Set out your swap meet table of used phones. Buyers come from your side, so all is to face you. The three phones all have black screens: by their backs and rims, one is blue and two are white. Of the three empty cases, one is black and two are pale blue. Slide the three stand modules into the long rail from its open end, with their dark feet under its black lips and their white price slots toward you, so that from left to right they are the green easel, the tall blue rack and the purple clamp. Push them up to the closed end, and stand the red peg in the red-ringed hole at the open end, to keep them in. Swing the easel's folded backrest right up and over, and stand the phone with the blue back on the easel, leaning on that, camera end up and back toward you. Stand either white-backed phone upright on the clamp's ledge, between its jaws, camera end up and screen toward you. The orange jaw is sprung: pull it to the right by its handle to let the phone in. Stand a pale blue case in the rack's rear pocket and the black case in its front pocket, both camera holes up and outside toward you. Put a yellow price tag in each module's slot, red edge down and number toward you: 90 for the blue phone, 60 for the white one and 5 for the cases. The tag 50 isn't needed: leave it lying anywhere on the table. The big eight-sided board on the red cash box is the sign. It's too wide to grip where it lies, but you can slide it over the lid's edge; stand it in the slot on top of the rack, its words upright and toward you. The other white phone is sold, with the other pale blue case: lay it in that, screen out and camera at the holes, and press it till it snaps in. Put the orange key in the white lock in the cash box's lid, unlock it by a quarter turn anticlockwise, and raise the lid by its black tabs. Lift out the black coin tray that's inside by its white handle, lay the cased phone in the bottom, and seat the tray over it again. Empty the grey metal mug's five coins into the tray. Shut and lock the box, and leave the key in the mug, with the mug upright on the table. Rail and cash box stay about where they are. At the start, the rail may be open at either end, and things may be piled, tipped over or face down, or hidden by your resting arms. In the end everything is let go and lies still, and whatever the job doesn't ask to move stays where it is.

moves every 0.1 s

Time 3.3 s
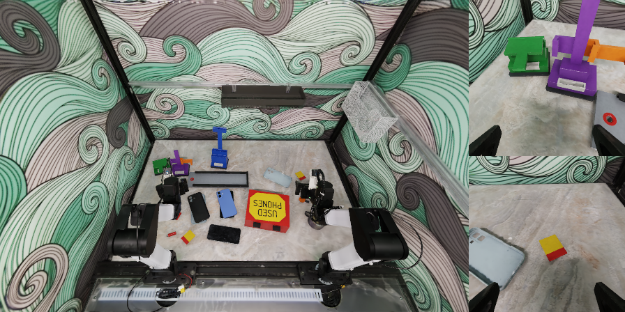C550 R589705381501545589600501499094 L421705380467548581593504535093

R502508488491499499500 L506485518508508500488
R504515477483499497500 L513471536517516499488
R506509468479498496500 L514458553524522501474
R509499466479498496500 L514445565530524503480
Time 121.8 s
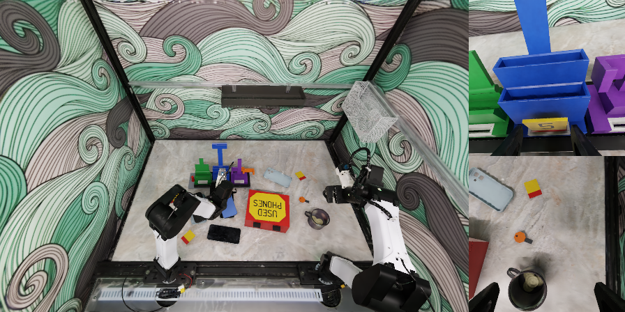C550 R604678351498585553600499506094 L482709385495543590599510500050

L502494503
L501496502
L500497501
L500498501
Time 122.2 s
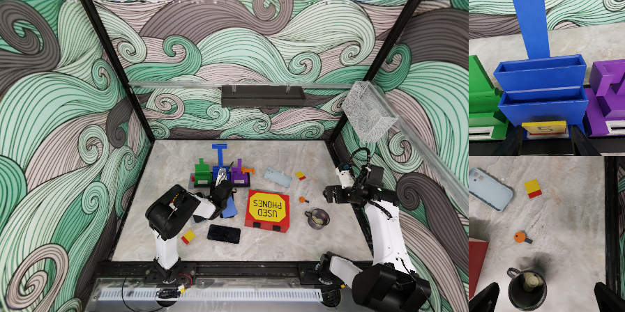C550 R604678351498585553600499506094 L483708385496542591600510500050

hold
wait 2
R495511507502493498500 L498496487496499503500
R490521515503486495500 L496492473492499506500
R482545519501479495500 L483493464485501509500
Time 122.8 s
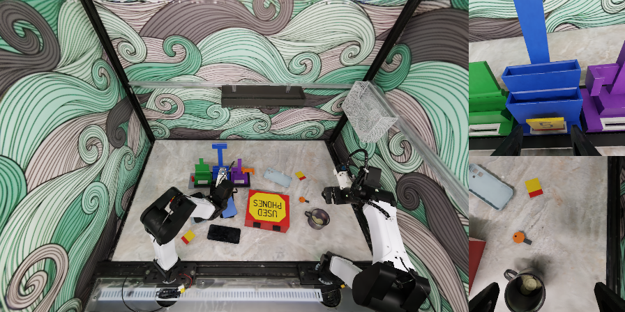C550 R603683352497585553599496511094 L483703383496542591599511499050

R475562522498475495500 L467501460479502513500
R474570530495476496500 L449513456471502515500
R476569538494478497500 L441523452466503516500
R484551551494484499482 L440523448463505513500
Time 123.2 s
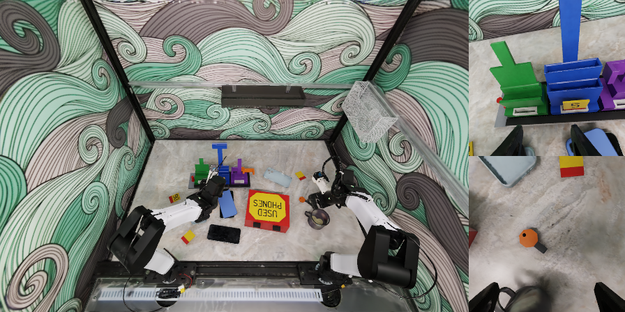C550 R595707358487591538594499535089 L470694375492554584598517498050

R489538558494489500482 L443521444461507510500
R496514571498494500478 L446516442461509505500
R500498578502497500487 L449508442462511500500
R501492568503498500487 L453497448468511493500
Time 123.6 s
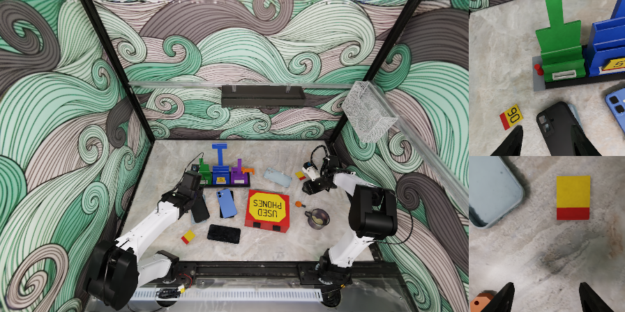C550 R594714381484593534591500541062 L449690363491573567598518493050

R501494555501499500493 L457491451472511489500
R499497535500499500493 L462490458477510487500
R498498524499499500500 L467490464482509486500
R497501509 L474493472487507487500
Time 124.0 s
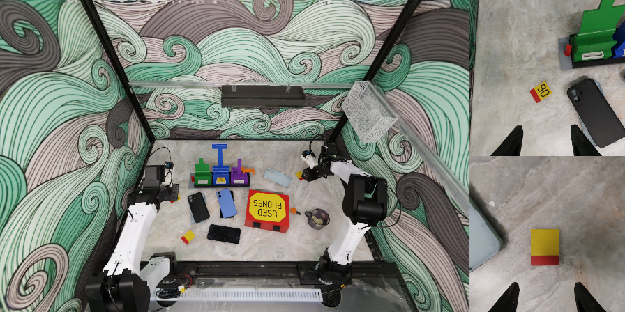C550 R595711396485591539591498542055 L429681355496582557599509494050

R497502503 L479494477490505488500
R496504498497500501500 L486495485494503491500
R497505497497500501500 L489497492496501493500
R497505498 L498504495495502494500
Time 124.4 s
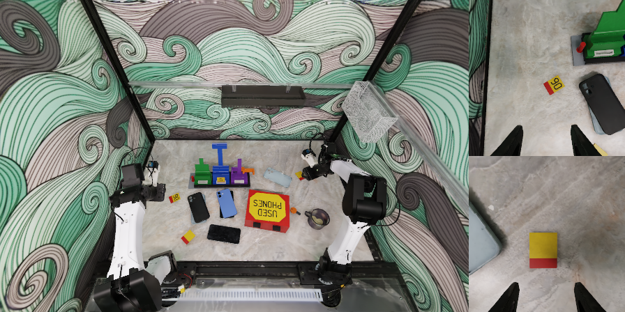C550 R595711396485591539591498542055 L420676352497582557600506497050

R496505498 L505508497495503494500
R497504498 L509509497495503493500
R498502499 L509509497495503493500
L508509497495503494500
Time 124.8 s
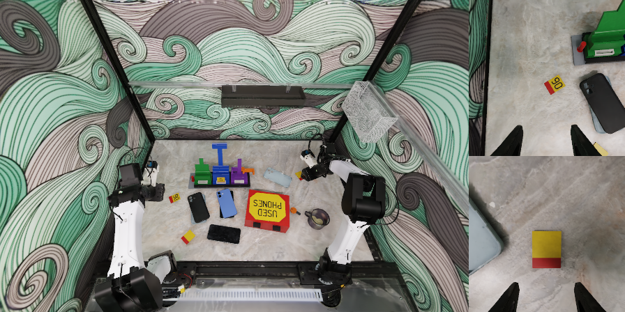C550 R595712396484592537591499542055 L420676352498583556600505496050

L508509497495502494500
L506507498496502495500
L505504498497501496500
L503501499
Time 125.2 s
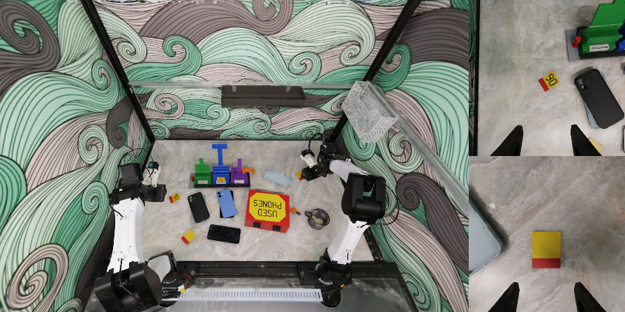C550 R595712396484592537591499542055 L422678351503585553600500494050

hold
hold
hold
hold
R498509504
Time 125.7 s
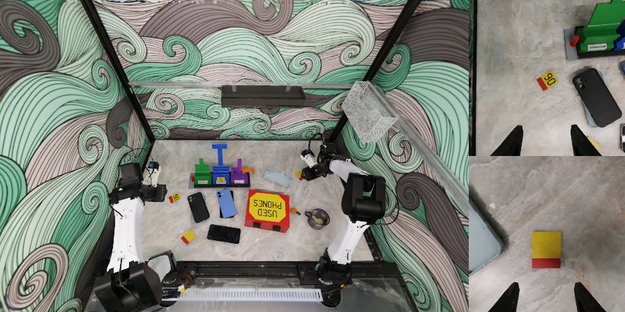C550 R595712396484592537591499542055 L422678351504585553600499494050

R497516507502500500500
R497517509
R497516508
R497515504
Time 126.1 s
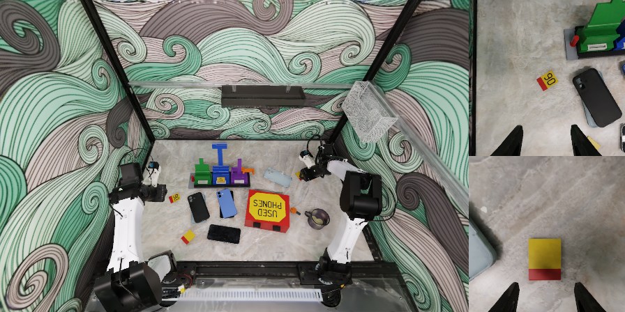C550 R594716398484591538591499542055 L422678351504585553600499494050

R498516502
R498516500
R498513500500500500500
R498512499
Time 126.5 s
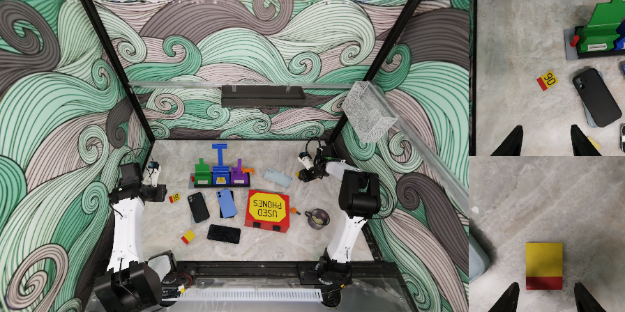C550 R594719399484591538591499542055 L422678351504585553600499494050

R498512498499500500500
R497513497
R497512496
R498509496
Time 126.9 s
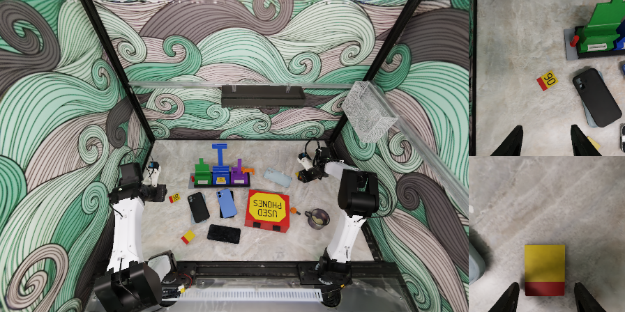C550 R594721399484591537591499542055 L422678351504585553600499494050

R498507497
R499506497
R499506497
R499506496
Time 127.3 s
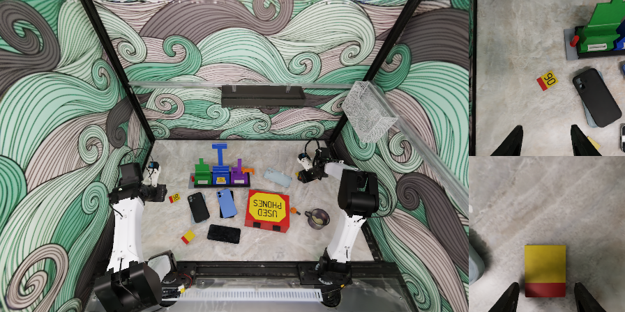C550 R594722399484591537591499542055 L422678351504585553600499494050

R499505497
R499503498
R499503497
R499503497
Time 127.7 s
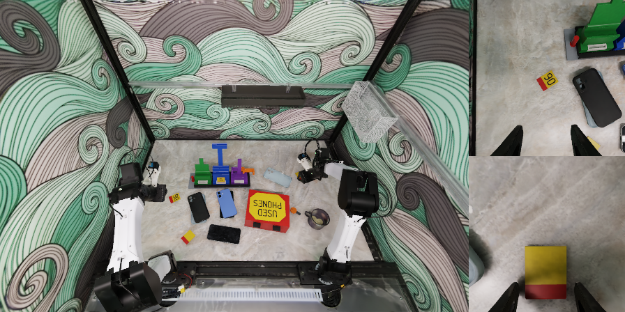C550 R593722399483591538591499542055 L422678351504585553600499494050

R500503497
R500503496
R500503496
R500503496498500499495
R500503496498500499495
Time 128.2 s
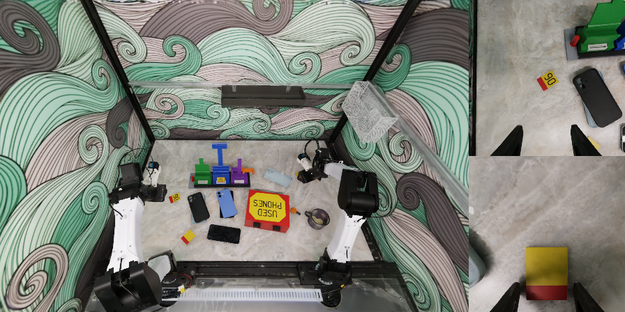C550 R593722399483591538591499542051 L422678351503585552600500494050

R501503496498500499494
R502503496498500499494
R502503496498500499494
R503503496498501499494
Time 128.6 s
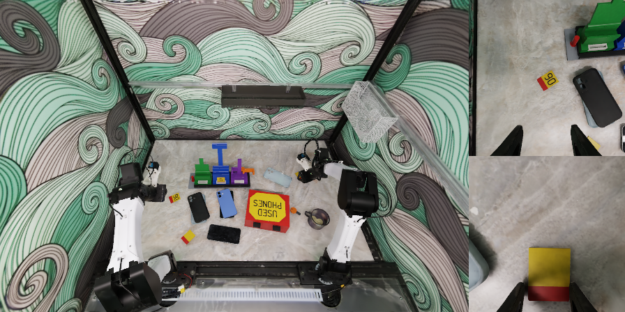C550 R592722399482591538591500542043 L422678351503585552600500494050

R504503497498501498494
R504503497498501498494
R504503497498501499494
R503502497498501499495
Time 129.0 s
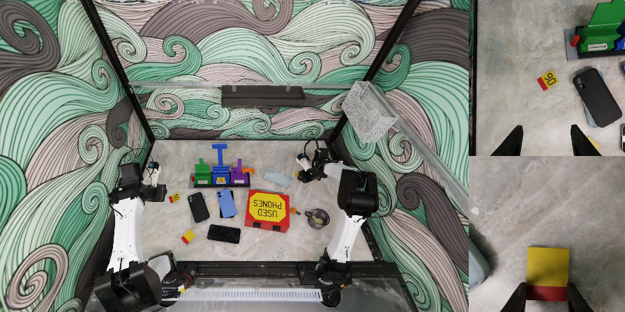C550 R592722399482591538591500542040 L422678351503585552600500494050

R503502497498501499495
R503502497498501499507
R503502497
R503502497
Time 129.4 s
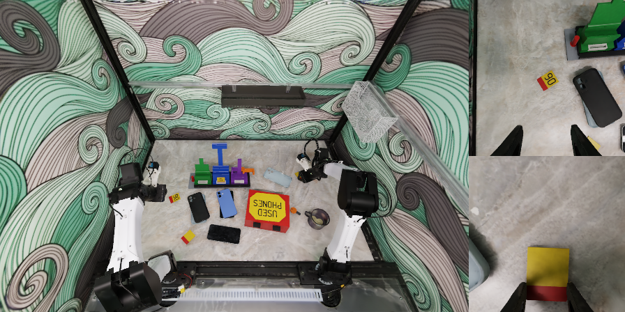C550 R592722399482591538591500542040 L422678351503585552600500494050

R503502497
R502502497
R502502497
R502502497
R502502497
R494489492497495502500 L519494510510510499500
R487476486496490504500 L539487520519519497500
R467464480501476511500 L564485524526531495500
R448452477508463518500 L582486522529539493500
